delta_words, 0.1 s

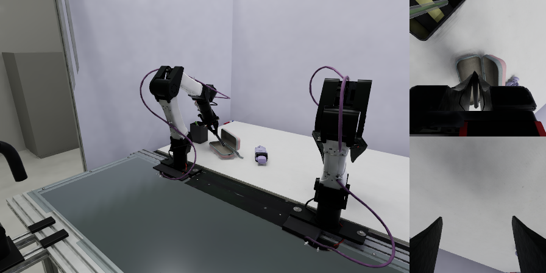R 464 377 816, 10 89 44, -99 13 -2, 93. L 50 421 1254, 25 84 48, 90 -39 21, 12. Camera 511, 0 34 94, 100 0 0

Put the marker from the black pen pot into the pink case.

R right 0 L right 2 down 6 near 11 tipnear 2 ccw 1 tipright 1 close 12
